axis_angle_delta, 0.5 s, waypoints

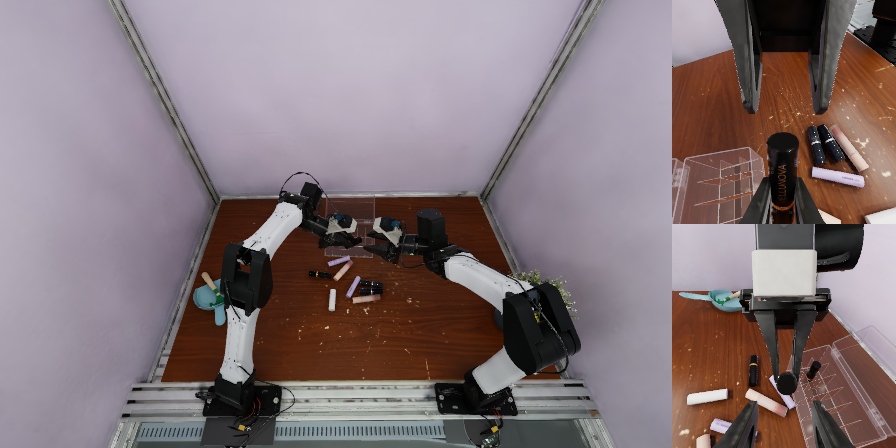R 369 -43 200, 32 90 -28, 95 -28 16, 40. L 393 9 164, -17 -84 -51, -94 28 -16, 18. Camera -116 46 872, 64 1 -77, -1 -100 -2

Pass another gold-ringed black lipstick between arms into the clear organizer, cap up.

right position: 0.0 0.0 0.0; gripper: 4.0
left position: -0.1 0.0 0.7; rotation: -0.43 -0.90 -0.02 0.8; gripper: 0.0
